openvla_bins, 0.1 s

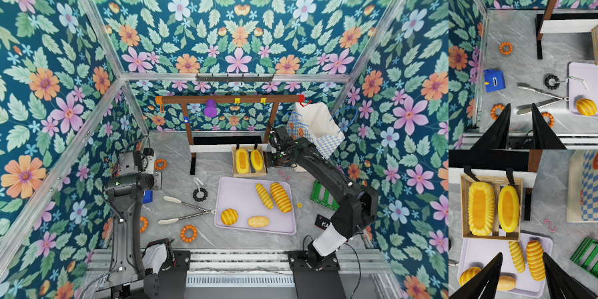R 224 60 856, -6 26 97, 100 -6 7, 64. L -273 117 729, -1 8 100, 100 1 1, 31. Camera 901, 1 -63 -78

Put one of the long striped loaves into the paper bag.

133 136 127 139 123 127 236 128 128 128 128 128 128 84
